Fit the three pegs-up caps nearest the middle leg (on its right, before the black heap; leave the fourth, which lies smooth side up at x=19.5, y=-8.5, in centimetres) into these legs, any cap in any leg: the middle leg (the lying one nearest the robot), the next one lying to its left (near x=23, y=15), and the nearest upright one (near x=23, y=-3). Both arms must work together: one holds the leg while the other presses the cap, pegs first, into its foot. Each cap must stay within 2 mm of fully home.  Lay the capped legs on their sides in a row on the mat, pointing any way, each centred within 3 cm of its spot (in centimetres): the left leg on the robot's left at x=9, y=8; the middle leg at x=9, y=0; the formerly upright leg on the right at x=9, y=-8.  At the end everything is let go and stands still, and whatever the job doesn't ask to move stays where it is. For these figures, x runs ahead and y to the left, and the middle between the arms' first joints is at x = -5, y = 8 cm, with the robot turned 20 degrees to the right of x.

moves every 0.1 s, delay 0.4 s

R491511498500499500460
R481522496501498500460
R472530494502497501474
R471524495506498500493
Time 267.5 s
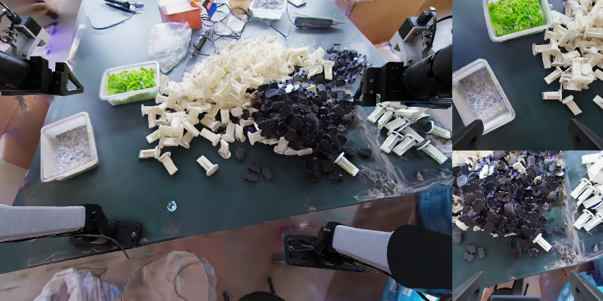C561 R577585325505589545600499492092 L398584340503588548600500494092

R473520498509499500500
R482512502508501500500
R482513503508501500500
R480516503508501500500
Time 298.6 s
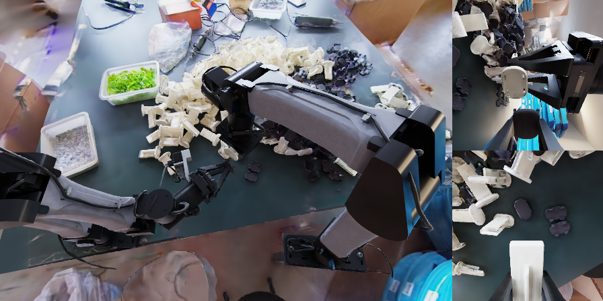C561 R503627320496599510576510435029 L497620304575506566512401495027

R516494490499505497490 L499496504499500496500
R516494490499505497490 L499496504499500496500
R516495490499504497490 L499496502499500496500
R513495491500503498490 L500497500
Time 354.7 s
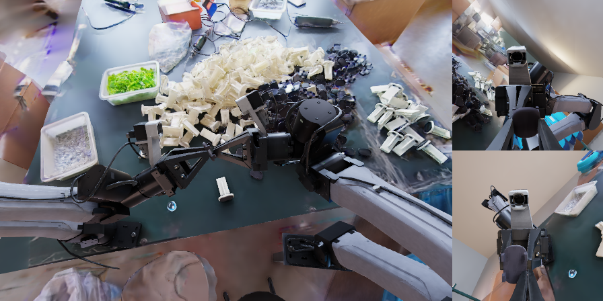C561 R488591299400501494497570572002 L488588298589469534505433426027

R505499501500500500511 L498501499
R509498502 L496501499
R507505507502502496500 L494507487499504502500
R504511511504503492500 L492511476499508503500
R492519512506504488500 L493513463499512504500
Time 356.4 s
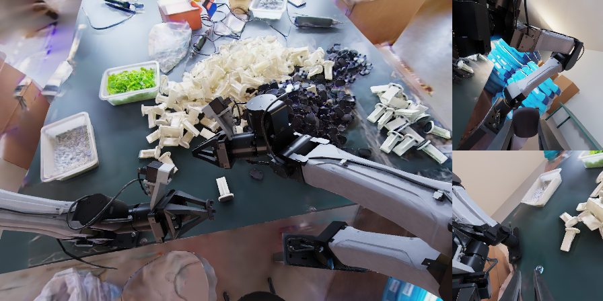C561 R475607309405531509526559576023 L488603272599484506492430429027

R478524520510511484500 L500503465497515500500
R480527520510512482500 L501501464497518500500
R480530521511514480500 L501499460496521500500
R479531520512514477500 L502499458495524501500
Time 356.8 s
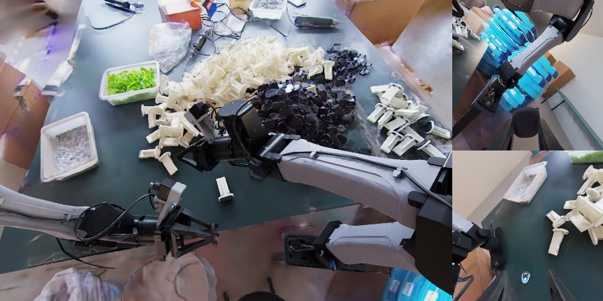C561 R465615312412543518540550577045 L489611261599493492490428431027

R481532518512515476500 L503495456495526501500
R487530519512516475500 L503490459494527501500
R491529518512516474500 L503490461495528501500
R496528517512516473500 L501496464495528504500
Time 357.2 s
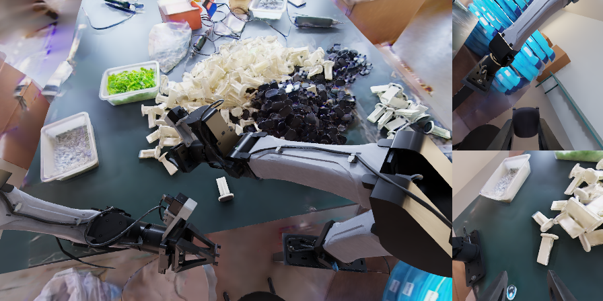C561 R455622316422555529554535576045 L489619251597502477486425435027

R499527515511517473500 L501503469496528507500
R503527513511517473500 L499504472497526507500
R505527511511517473500 L499503473497524507500
R511523509508514479500 L498501479498517505500
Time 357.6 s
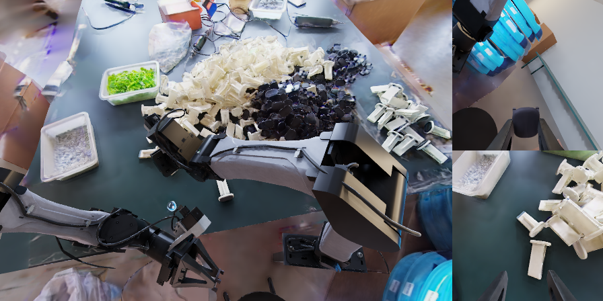C561 R446629320440566544568514572045 L490619241589504454474421444027

R513521508507513481500 L498500482499514504500
R515520508506513483500 L499501485499511503500
R510516508505511486500 L501500488499508502500
R510518504504509487500 L502500489499506501500
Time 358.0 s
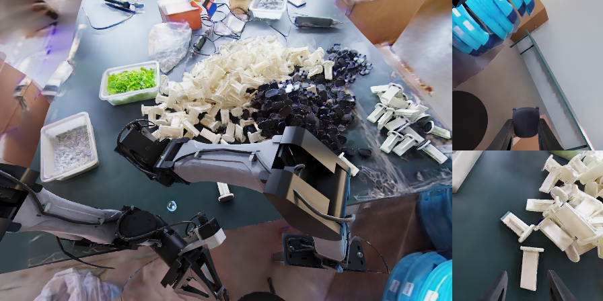C561 R441633322461572558576490564045 L491622234576508435469418453027

R510519503503508488500 L502498489499505500500
R509518503503507489500 L503497489499505499500
R509519503502506490500 L504493490499504498500
R509519502502505490500 L503490491499504497500
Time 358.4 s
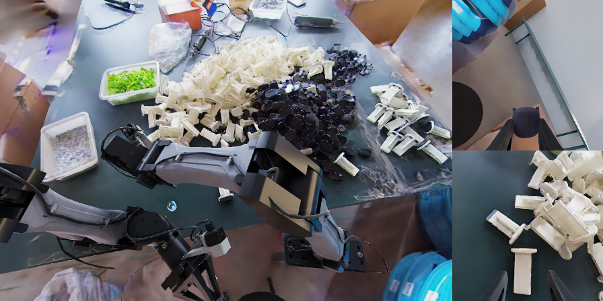C561 R442636324475572564580478556045 L490623231570510429468416457027

R509516502501504492500 L503488491500503496500
R508514501501504494500 L502489492500503496500
R509512501501503495500 L502489492500503496500
R508511501502503496500 L502491494500502497500
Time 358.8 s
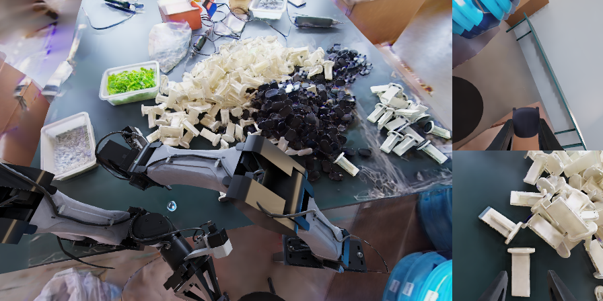C561 R442638324482573566580471553045 L490626230569512428470415457027

R507511501502503496500 L501494497
R507511501501503496500 L500496498
R507511500501502496500 L499498500
R506509500500501496500 L500498500
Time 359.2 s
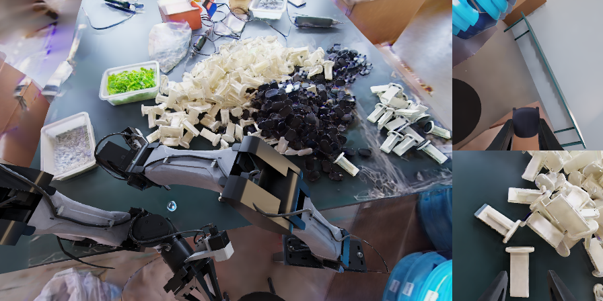C561 R442639325484573567580470552045 L490624229568511427468415458027

R504505500 L500498500
R503503499
R502503499
R501502499
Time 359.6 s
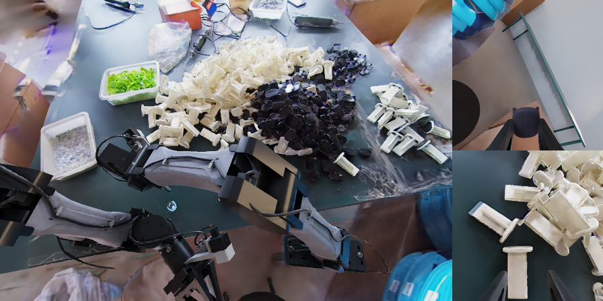C561 R443641325487572568580467550045 L490623228567510426467415458027

R501502499
hold
hold
hold
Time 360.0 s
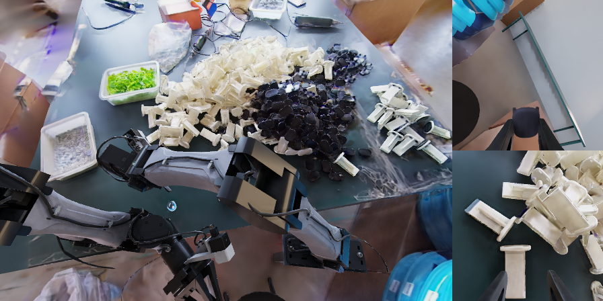C561 R444642325489572568580466550045 L490623228567510426467415458027

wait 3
R500509500499500499500
R499516500499501498500
R499522500499501497500
R498522500499501497500
R497510501
R496505502
R495502503500501502500
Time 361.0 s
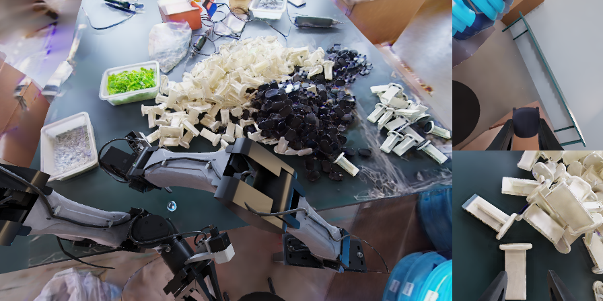C561 R444645325491573567579464550045 L490623228567510426467415458027

R495503504
R495504504500501501500
R495503504
R494500504
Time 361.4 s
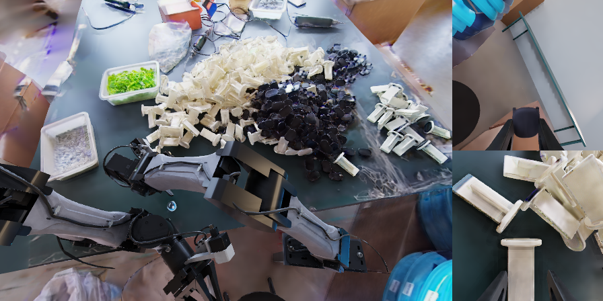C561 R445651324494575566577462551045 L490623228567510426467415458027

R493500504500501502500
R493503504
R493503504
R495503503
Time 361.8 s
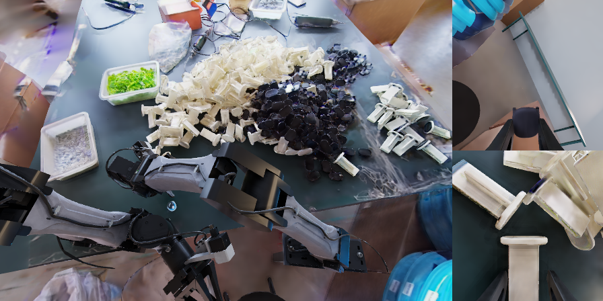C561 R445655324496576565577460551045 L490623228567510426467415458027

R496503503
R496503503
R496503503
R496503502
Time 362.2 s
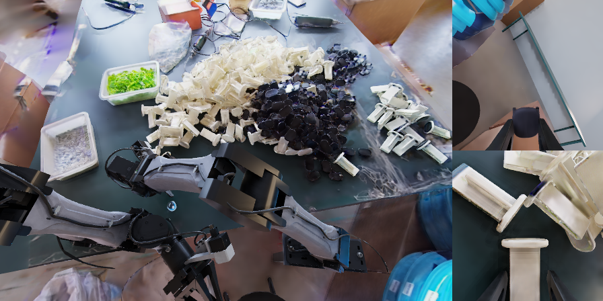C561 R445655324496575566577461550045 L490623228567510426467416458027

R497503501
R498503501
R499503500
R499503500
R498503499
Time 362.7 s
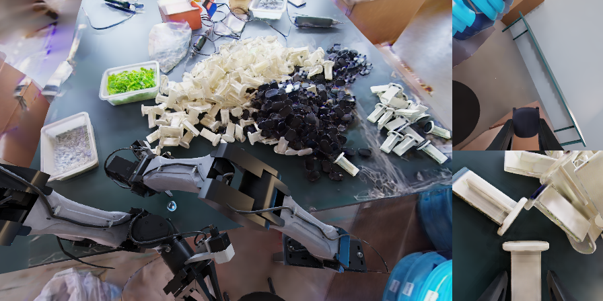C561 R444655325496575566577460550045 L490623228567510426467416458027

R498503499
R498503498
R499503498
R499502499
R500502499499500500475
R499502499499499500475
R501501499500500499487
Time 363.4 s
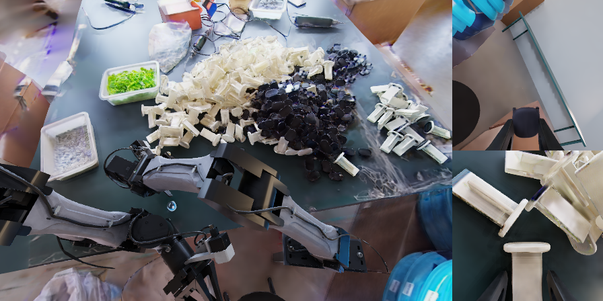C561 R444655325495575567578461549045 L490623228567510426467416458027

R500500499500499500491
R500501499500499500491
R501501500500500500491
R503490499
